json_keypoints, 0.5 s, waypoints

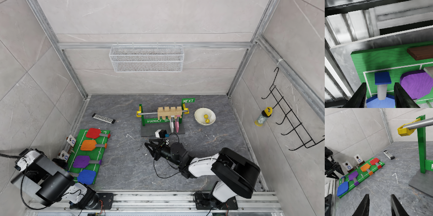R 239 29 164, 53 84 -11, 76 -53 -37, 32. L 121 478 48, 9 -6 -99, 98 -16 10, 42. Camera -128 -44 890, 64 0 -77, 0 -100 0
{"right": {"points": [175.2, -72.2, 177.0, 219.2, 42.4, 173.8, 259.0, 14.6, 154.4]}, "left": {"points": [110.2, 485.3, 167.6, 151.7, 472.8, 51.5, 91.2, 482.5, 45.2]}}

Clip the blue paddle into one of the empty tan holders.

{"right": {"points": [175.2, -72.2, 177.0, 219.5, 42.2, 173.8, 258.7, 14.9, 154.6]}, "left": {"points": [113.6, 487.7, 151.4, 156.2, 475.6, 35.6, 94.9, 485.9, 28.8]}}
